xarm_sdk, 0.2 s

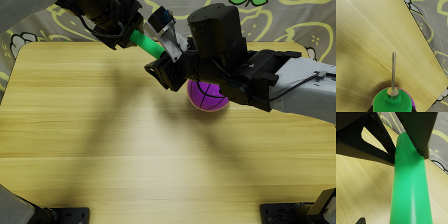R 349 45 171, 51 67 -54, 79 -61 -2, 53. L 406 93 188, 32 -36 -88, 66 -58 48, 30. Camera 56 33 551, 39 -3 -92, -2 -100 3
right.set_servo_cartesian([348.5, 45.3, 170.9, -177.7, -57.1, 50.2])
right.set_gripper_position(476)
left.set_servo_cartesian([406.0, 93.0, 188.3, 151.4, 3.1, 47.3])
left.set_gripper_position(266)

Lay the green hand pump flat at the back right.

right.set_servo_cartesian([363.9, 51.8, 183.8, -179.6, -59.1, 50.3])
right.set_gripper_position(484)
left.set_servo_cartesian([412.0, 107.7, 187.4, 152.6, 0.2, 49.7])
left.set_gripper_position(151)
